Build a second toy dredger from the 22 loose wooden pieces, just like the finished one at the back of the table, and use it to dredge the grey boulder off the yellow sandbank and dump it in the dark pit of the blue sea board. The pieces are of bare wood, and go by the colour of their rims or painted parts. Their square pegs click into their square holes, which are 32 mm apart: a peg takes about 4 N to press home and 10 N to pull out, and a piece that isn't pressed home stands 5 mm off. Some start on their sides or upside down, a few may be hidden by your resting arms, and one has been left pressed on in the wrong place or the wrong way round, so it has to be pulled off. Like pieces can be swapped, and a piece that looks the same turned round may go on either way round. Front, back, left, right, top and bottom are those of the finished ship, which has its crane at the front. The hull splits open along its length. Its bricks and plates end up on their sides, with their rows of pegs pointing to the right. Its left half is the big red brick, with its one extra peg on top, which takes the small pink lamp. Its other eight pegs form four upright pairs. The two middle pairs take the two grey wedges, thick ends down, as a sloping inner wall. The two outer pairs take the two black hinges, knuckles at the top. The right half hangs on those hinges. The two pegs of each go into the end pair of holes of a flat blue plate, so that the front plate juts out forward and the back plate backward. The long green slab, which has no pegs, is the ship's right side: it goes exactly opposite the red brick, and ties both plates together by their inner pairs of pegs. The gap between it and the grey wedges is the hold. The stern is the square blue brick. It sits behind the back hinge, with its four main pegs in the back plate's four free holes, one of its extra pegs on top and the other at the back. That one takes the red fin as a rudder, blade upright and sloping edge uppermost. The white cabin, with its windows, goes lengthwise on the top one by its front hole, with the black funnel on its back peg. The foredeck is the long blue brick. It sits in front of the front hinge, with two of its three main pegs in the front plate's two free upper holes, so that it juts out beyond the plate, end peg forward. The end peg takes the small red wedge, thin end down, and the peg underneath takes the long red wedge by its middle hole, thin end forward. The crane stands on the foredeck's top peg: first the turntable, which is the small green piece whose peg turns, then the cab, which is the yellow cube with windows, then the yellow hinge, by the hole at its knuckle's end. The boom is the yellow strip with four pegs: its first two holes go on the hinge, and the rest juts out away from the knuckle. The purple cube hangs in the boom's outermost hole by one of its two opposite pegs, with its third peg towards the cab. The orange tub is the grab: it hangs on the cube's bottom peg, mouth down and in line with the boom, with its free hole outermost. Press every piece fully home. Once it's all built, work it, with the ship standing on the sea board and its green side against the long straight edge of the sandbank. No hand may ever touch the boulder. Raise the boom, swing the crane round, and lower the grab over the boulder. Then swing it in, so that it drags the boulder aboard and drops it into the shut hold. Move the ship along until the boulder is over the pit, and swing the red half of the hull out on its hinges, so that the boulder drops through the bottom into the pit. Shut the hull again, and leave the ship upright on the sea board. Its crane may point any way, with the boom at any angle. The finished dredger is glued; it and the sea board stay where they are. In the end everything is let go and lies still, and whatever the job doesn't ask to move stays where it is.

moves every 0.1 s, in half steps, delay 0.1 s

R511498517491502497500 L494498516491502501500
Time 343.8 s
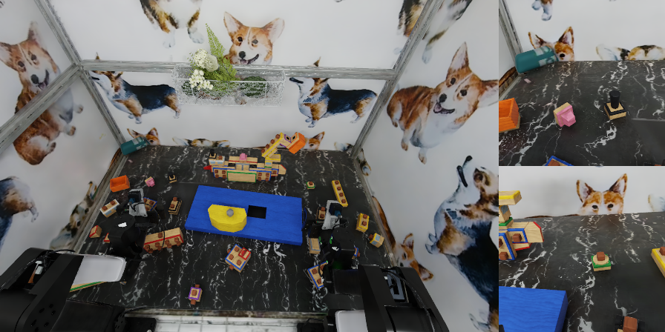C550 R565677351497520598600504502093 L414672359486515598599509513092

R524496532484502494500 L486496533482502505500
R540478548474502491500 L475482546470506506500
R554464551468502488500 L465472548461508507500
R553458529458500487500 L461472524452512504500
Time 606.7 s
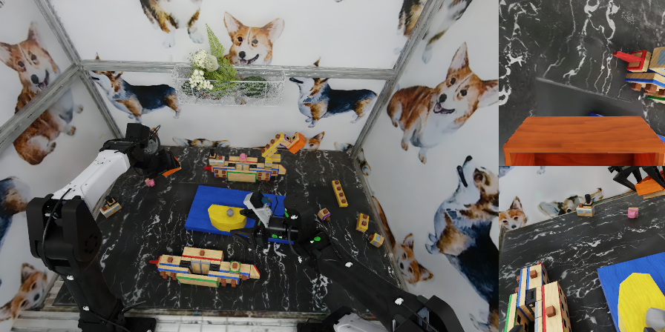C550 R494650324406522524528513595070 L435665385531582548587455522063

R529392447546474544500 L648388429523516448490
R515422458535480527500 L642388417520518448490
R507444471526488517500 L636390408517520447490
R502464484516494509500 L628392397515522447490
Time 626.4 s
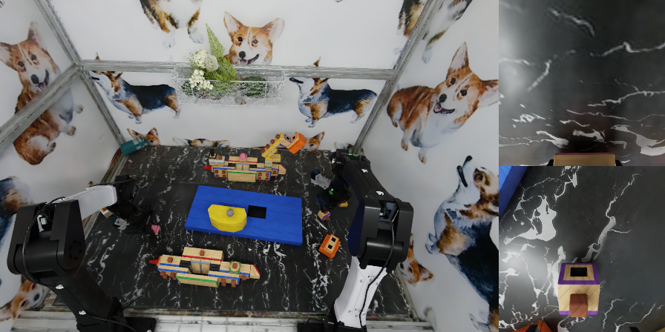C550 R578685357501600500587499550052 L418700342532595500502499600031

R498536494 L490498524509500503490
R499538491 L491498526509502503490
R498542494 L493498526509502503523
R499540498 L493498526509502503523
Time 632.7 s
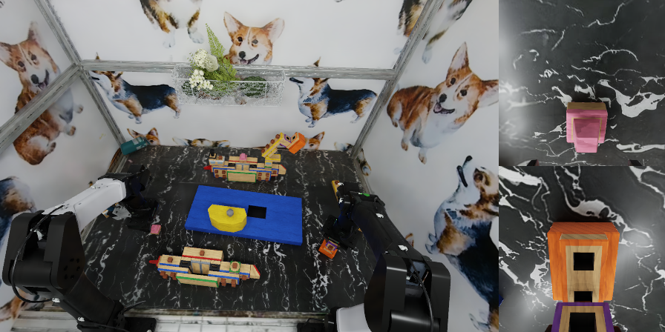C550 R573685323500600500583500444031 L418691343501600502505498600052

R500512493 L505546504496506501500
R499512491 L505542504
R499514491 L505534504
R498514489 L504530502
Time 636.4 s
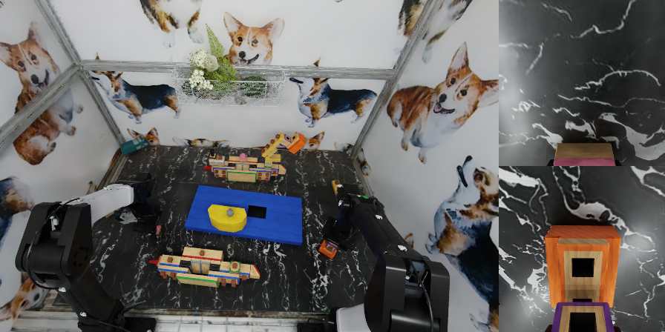C550 R573687323500600501583500444032 L418701343501600500508500600031

R501518494491500501490
R499512496497500499490
R498506497503500498490
R502506499
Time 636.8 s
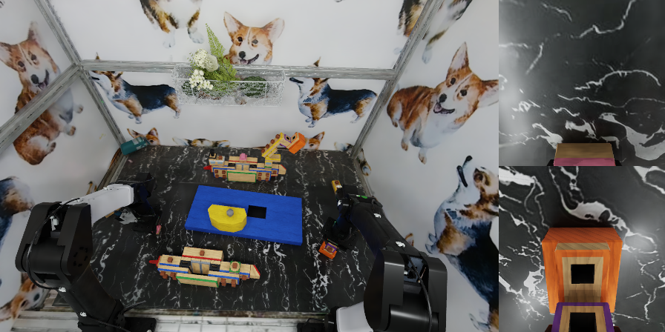C550 R573689323500600499583499444032 L418701343501600500508500600031

R509504499
R507504503
R503504508
R499504506
R496504505
R499514498497502499490
R502520492494502499490
R502522492
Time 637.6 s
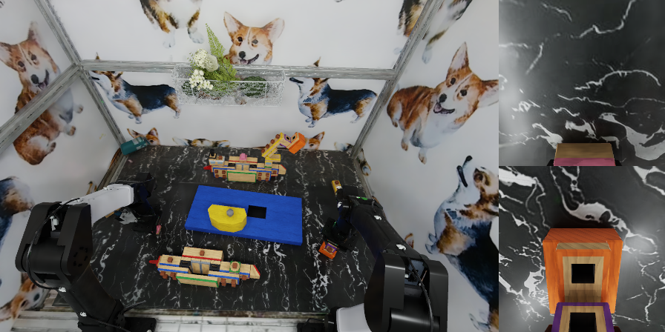C550 R573689323501600501583500445032 L418701343501600500508500600031

R501524487491502501490
R500526483488502501490
R498528479487502502490
R496530476485502503490
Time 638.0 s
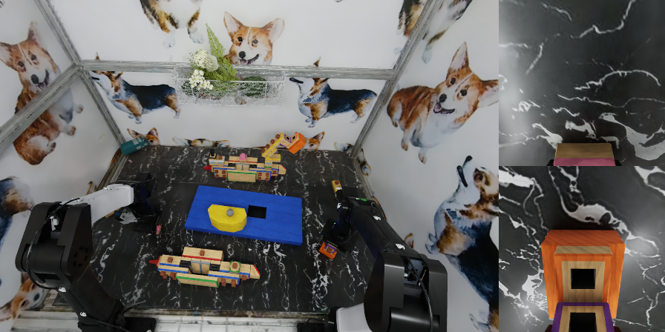C550 R573690323501600501583500445032 L418701343501600500508500600031

R497534471482502502490
R496536469481502503490
R496536469481502503490
R496536469482502502490
R496536469482502502490
R495536467482502502490
R496536469481502503490
R496536469481502503490
R496536469481502503490
R496536469482502502490
R497518485491500501490 L502466499
R497500499501500502490 L504434499500504500490
R499500498501500502523 L529408497503540501490
R499500498500500500523 L553390496507578500490
R499468498500500500520 L571398484507610503490
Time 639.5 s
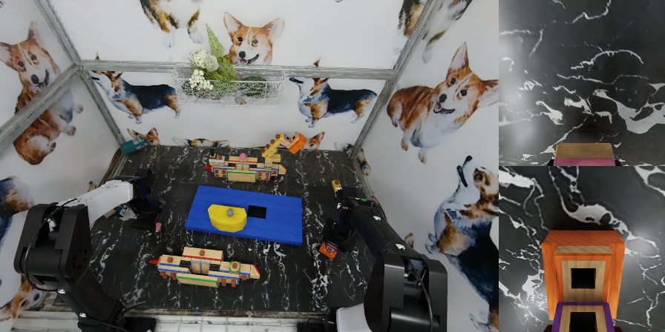C550 R573690323501600501583500445042 L421695344501600500517500599031

R499432498 L574414474505626504490
R518398509498480494500 L570432467502634506490
R538378518497458488500 L565438468504638507490
R574408520483424478500 L565442468507640507490
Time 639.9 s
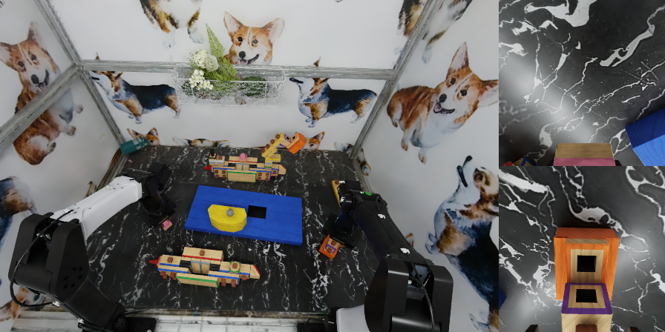C550 R575680325502600503586500448053 L434684339501600501571498571031

R599446515467398469500 L564442469509642506490
R614496512449378467500 L564446469509642506490
R621518515440368468500 L564452469509642506490
R625536517434366477500 L561460466509642506490
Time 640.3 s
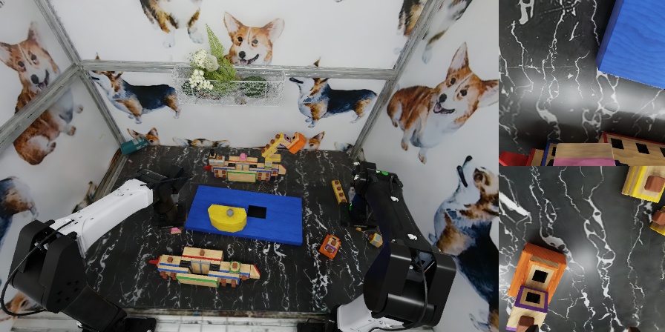C550 R589672331517599497598483492053 L445679332501600501600499507031

R628546522428366483500 L559464463511642505490
R618554517428378490500 L559466463511642505490
R607556515432388495500 L559470463511642505490
R582542510445412501500 L557478459508642504490
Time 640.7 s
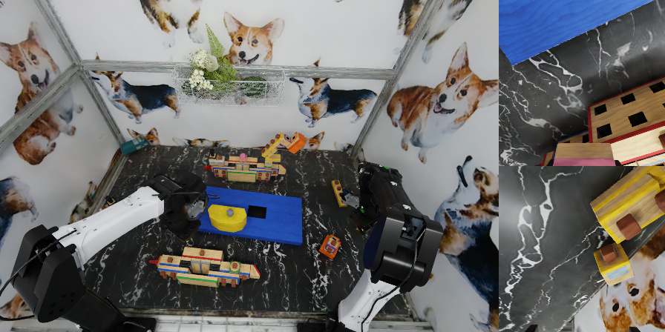C550 R608681333531592478582485555053 L454677324500600502580502440031

R563530511458432502500 L556482458508640504490
R540514509474456501500 L548486460507628503490
R522504507484474501500 L542488462507618503490
R512500504491488501500 L526498475506588501490
